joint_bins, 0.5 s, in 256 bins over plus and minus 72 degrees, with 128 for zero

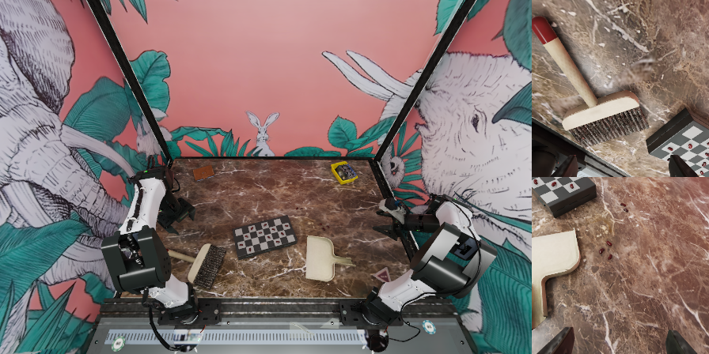R joints -40 92 68 -76 -50 -111, 271 -364 165, 40 66 -63, 88 -46 9, 66. L joints 14 90 79 -83 6 -37, 250 347 166, -6 -13 -99, 79 -61 3, 66. Camera -119 53 874, 65 0 -76, 0 -100 0

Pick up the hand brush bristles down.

128 128 128 127 128 128 176 128 128 128 128 128 127 175
